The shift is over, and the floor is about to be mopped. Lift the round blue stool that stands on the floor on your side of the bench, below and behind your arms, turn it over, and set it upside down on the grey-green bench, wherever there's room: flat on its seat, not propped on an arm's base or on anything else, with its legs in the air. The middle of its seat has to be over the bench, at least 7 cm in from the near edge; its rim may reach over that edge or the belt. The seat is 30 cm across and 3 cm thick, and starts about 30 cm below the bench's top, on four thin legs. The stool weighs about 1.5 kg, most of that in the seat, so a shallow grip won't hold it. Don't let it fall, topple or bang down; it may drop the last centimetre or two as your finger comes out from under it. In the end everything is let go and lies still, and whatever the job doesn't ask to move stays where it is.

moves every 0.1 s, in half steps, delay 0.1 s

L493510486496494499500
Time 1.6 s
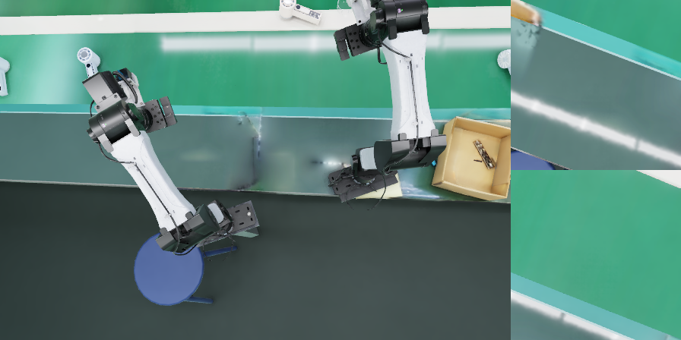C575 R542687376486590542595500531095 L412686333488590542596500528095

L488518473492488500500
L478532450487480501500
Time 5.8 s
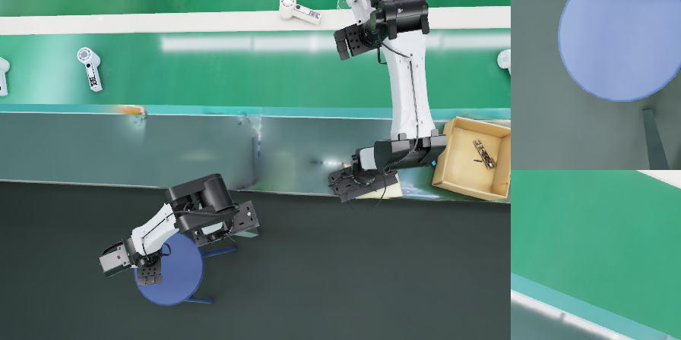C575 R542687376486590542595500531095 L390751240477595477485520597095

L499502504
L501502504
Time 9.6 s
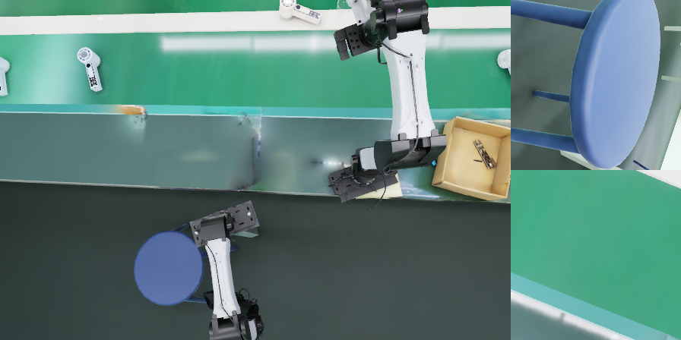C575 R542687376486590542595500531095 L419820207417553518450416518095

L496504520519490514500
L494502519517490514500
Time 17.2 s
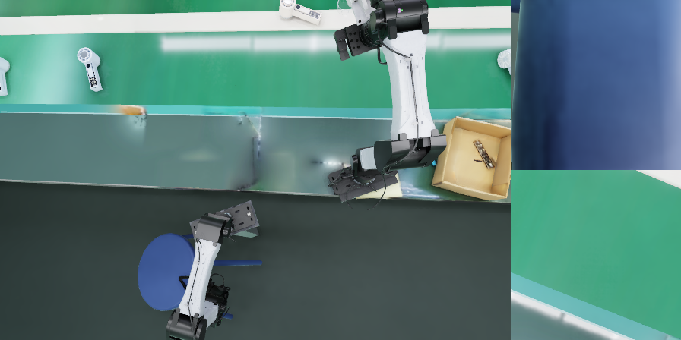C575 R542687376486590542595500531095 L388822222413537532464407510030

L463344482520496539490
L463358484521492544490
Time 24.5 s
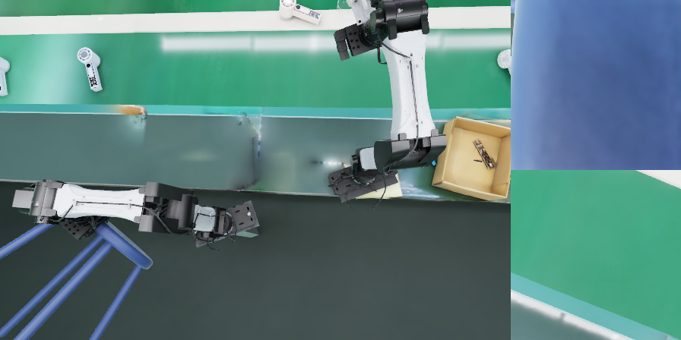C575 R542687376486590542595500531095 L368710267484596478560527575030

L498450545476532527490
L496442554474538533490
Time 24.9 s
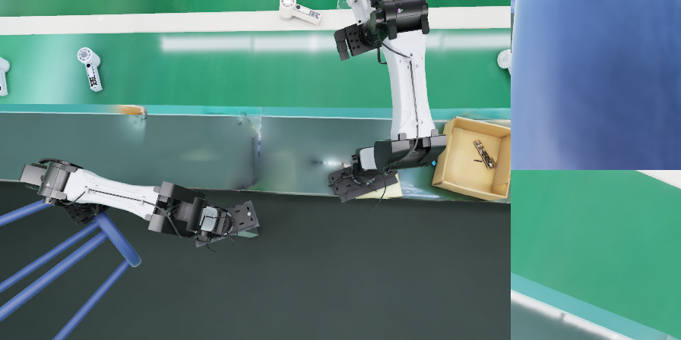C575 R542687376486590542595500531095 L369703275470592474569540561030

L482450553472532543490
L479452559473530547490
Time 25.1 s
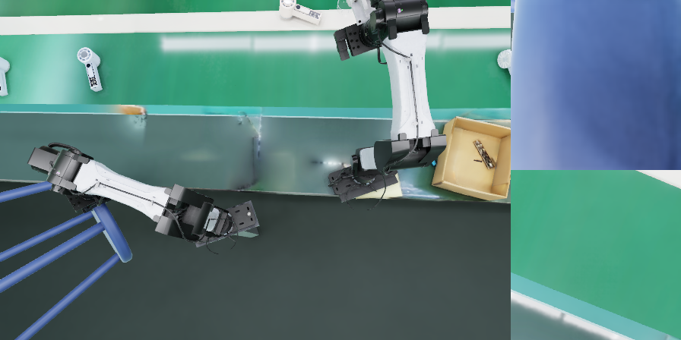C575 R542687376486590542595500531095 L370700281461588474572547551030

L476448564474530552490
L472448572479530557490
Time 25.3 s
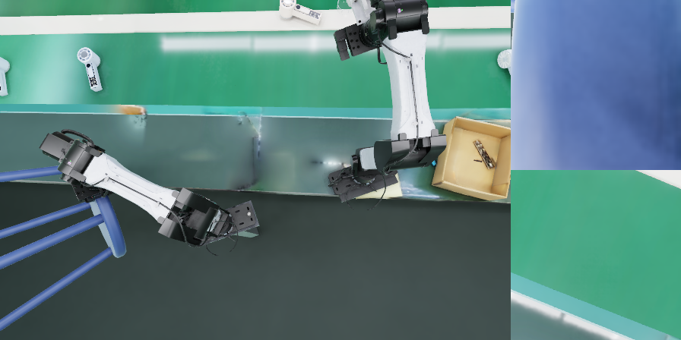C575 R542687376486590542595500531095 L372699287454585474575553540030

L467446577485528560490
L466450581490524563490
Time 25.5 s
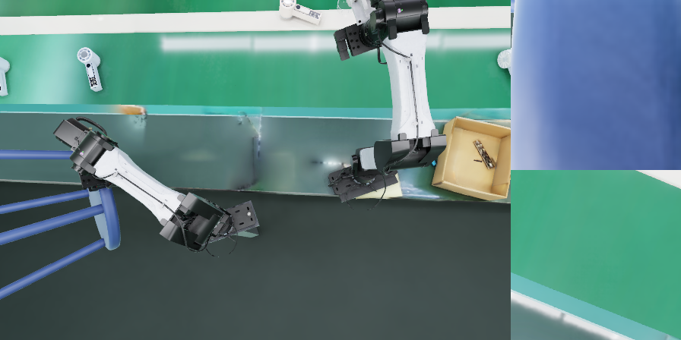C575 R542687376486590542595500531095 L373698293446581477576559528030

L466450583494522564490
L468454583500520566490
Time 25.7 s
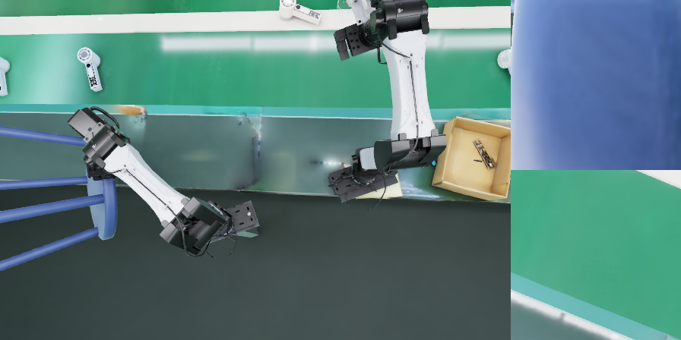C575 R542687376486590542595500531095 L374699300438576482574565518030

L471452586504518566490
L473450588510514568490
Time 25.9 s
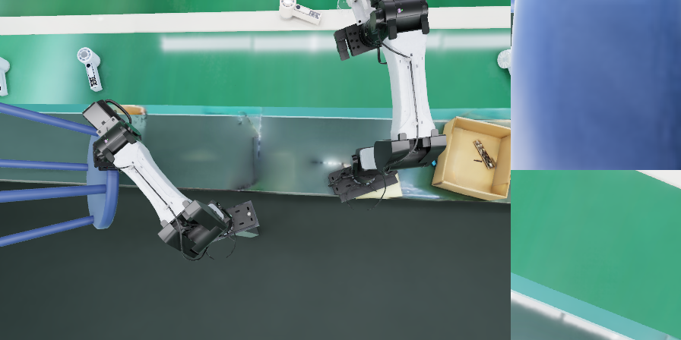C575 R542687376486590542595500531095 L376701307432572487572569509030

L476444591513512570490
L478442591521510572490
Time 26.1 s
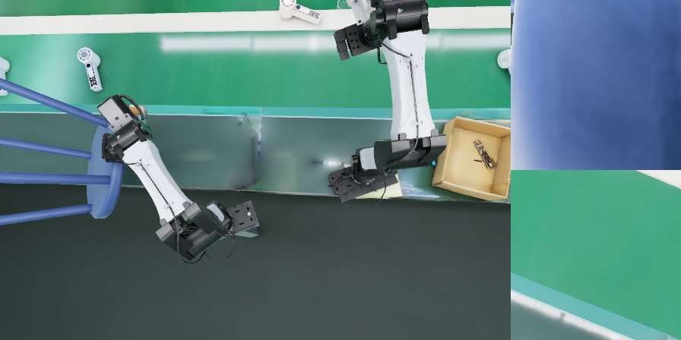C575 R542687376486590542595500531095 L377703313427568493568573500030

L480436592527508571490
L485438587532504570490
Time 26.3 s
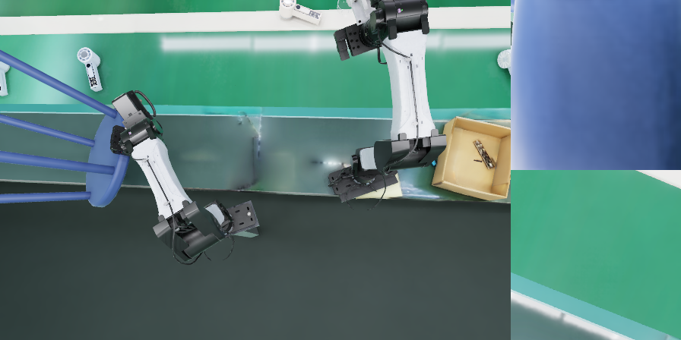C575 R542687376486590542595500531095 L379706320422563499563578493030

L488440585537500567490
L485456570540494562490
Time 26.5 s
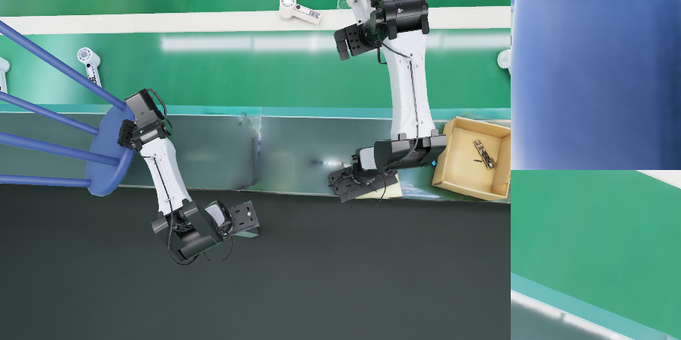C575 R542687376486590542595500531095 L381709326418558506557581488030

L481472557541490556490
L473488539539484547490
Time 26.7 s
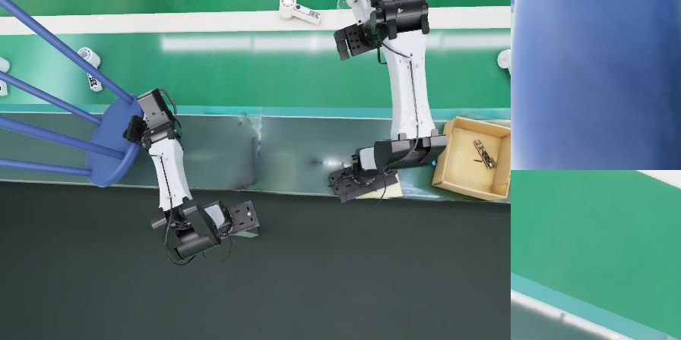C575 R542687376486590542595500531095 L383712331415552512550585486030

L468500526536480541490
L467500521536478534490
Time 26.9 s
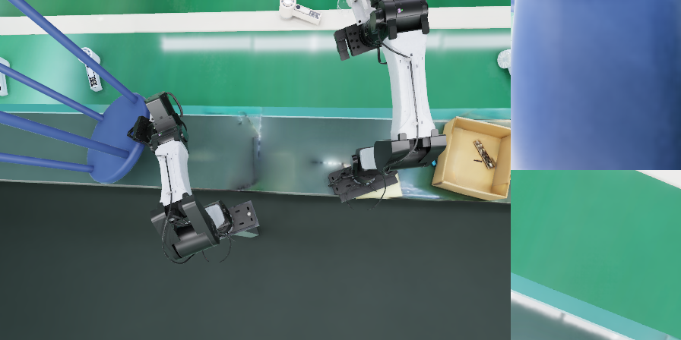C575 R542687376486590542595500531095 L383717333414548514547587486030

L469498520536480532490
L469488522538480531490
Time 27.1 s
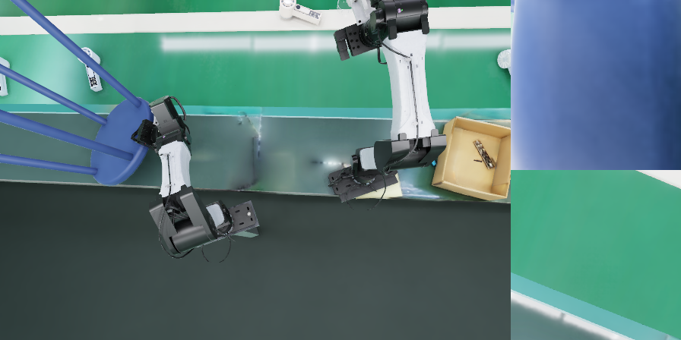C575 R542687376486590542595500531095 L383723332413548513546587485030

L469482522540480531490
L469482522540480531490
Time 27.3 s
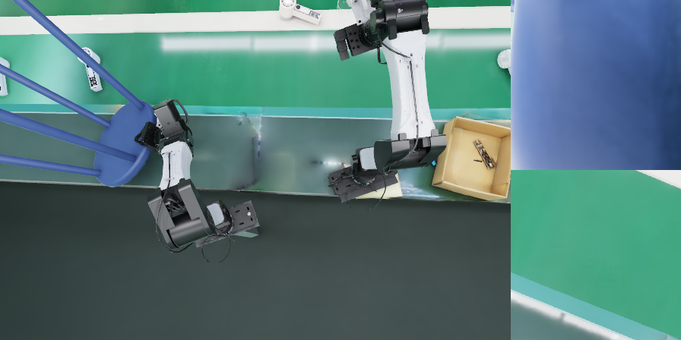C575 R542687376486590542595500531095 L383727333413548513546588485030

L473496519539482527490
L483506513528486520490
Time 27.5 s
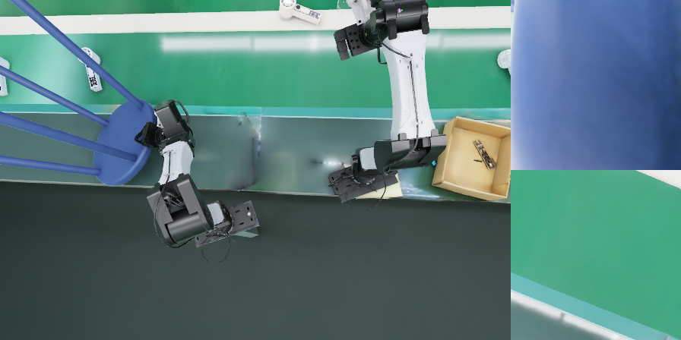C575 R542687376486590542595500531095 L382729334412545513543589488030

L492516508520492512490
L501526504511496506514
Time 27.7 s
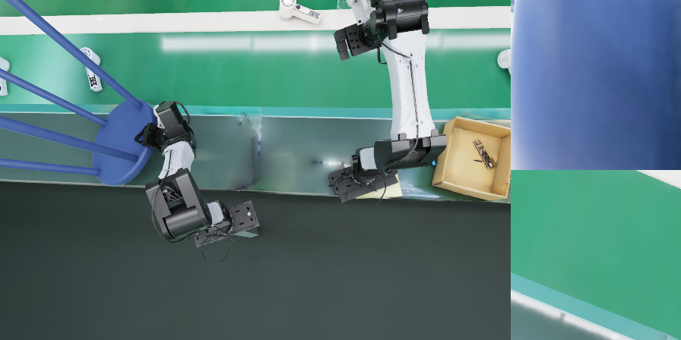C575 R542687376486590542595500531095 L381731334410542513541591491030

L508540502504498501500
L513552499502500498529
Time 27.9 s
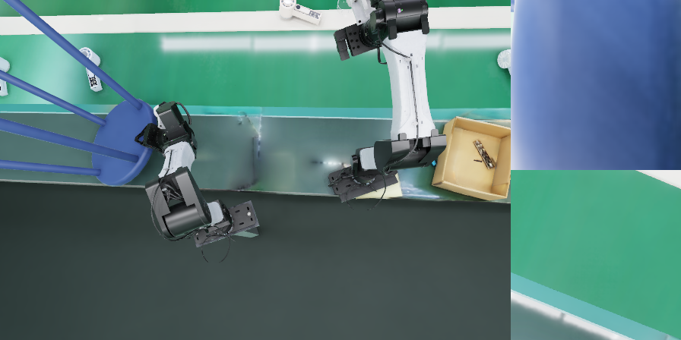C575 R542687376486590542595500531095 L380730334409539512539592494037

L520580500496506489517
L528600502490512481509
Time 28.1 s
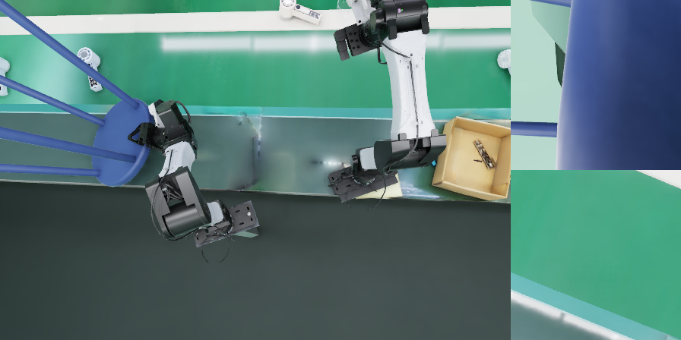C575 R542687376486590542595500531095 L379727333406533509533594500055

L533612501486514479524
L531608499486514479524
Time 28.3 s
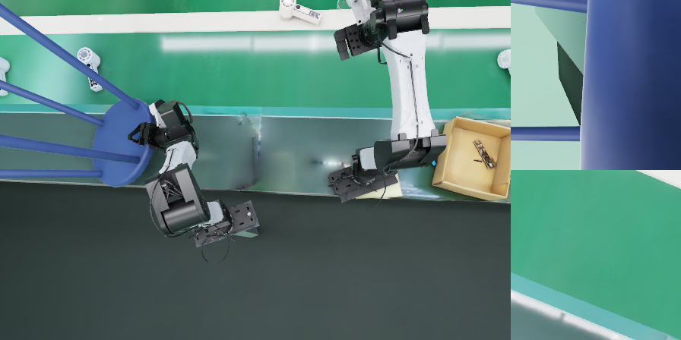C575 R542687376486590542595500531095 L380728334406533509533594501066

L529606496486514479512
L527598498488514479500
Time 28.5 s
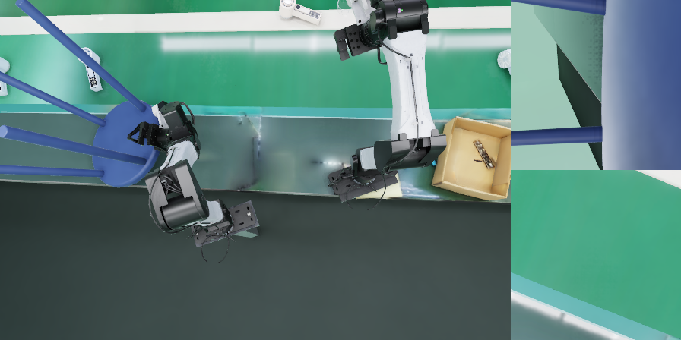C575 R542687376486590542595500531095 L381731333406533509533594499084

L527588500490514479510
L527590500490514479510
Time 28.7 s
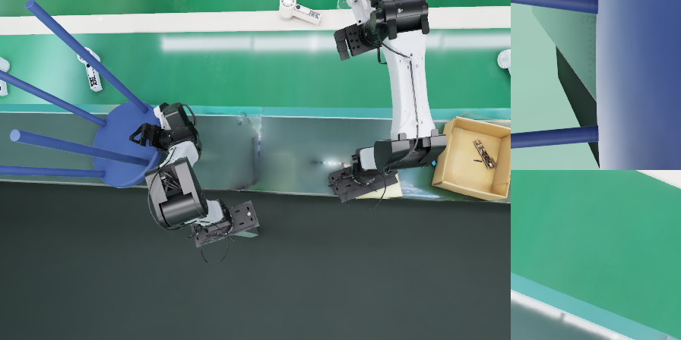C575 R542687376486590542595500531095 L381732333406533508533594499086

L529594498488514479505
L527594498489514477500
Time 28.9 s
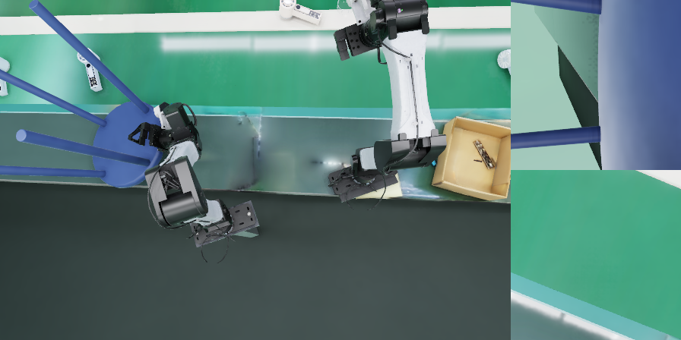C575 R542687376486590542595500531095 L381733334406532508532595500094

L528592496489516477500
L526588495489516477500
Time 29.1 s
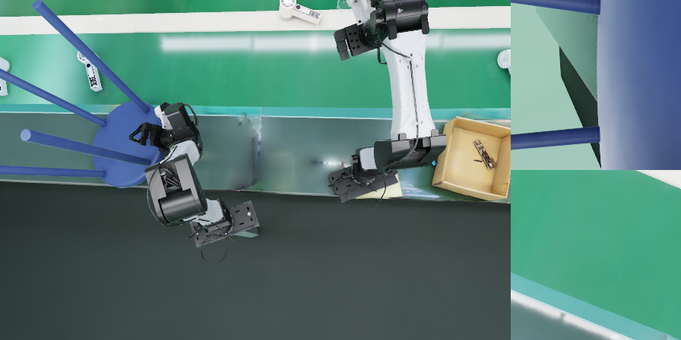C575 R542687376486590542595500531095 L381733334405532508532595500094

L526588495489516477500
L526588495487516477500
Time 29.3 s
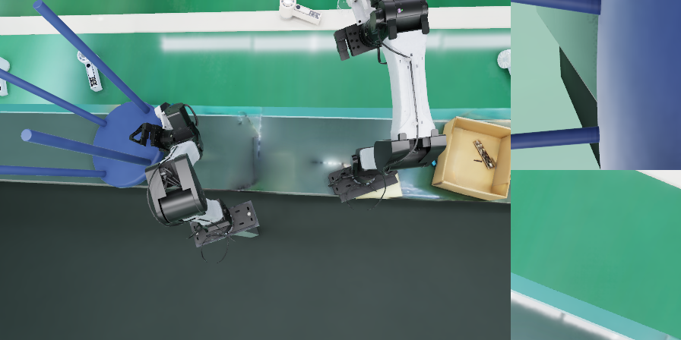C575 R542687376486590542595500531095 L381733334405531508532595501094

L526588495487516477500
L523580497487516477500
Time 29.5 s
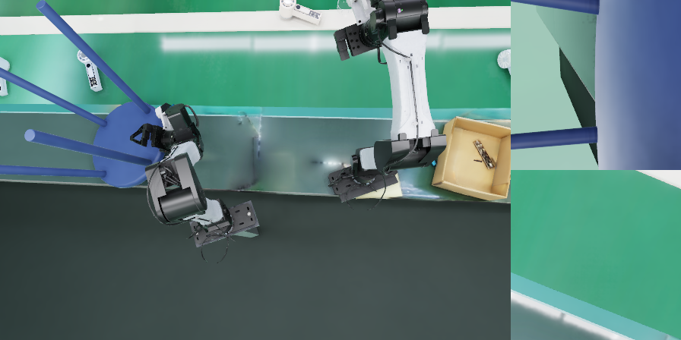C575 R542687376486590542595500531095 L382735333406532508532595500094

L520560504491514477500
L515536516498514481500
